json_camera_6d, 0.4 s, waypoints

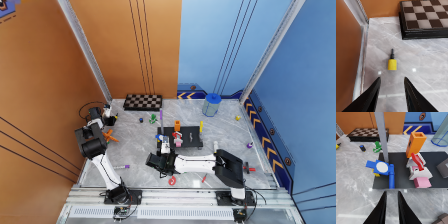R -13 219 849, -1 -31 95, 100 -2 0, 22. L -423 56 1056, 10 -8 99, 99 7 -9, 48. Camera 897, -1 -64 -77
{"right": {"position": [-0.013, 0.219, 0.849], "rotation": [-0.014, -0.951, -0.309, 1.000, -0.016, 0.005], "gripper": 0.022}, "left": {"position": [-0.423, 0.056, 1.056], "rotation": [0.063, -0.994, -0.088, 0.993, 0.071, -0.091], "gripper": 0.048}}

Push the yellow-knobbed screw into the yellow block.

{"right": {"position": [-0.013, 0.219, 0.849], "rotation": [-0.014, -0.951, -0.309, 1.000, -0.016, 0.005], "gripper": 0.021}, "left": {"position": [-0.421, 0.058, 1.060], "rotation": [0.065, -0.994, -0.084, 0.994, 0.072, -0.087], "gripper": 0.047}}
